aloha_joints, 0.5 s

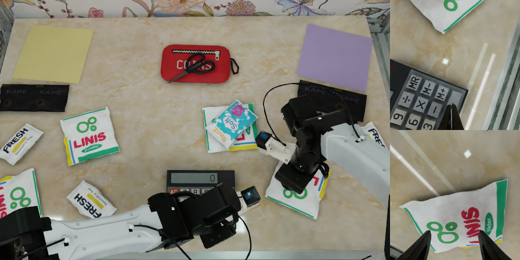R joints 17 95 57 -54 0 -35, 254 -229 46, -3 -1 -100, 78 -62 -2, 60. L joints -67 98 54 -16 0 -1, 154 -61 57, 20 -47 -86, -92 -39 0, 0. Camera -8 1 864, 42 1 -91, 0 -100 -1
[-1.177, 1.702, 0.936, -0.271, 0.006, -0.012, 0.00, 0.292, 1.662, 0.993, -0.938, 0.004, -0.605, 0.66]

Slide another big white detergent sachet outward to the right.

[-1.177, 1.702, 0.936, -0.271, 0.006, -0.012, 0.00, 0.242, 1.640, 0.813, -0.759, 0.002, -0.689, 0.66]
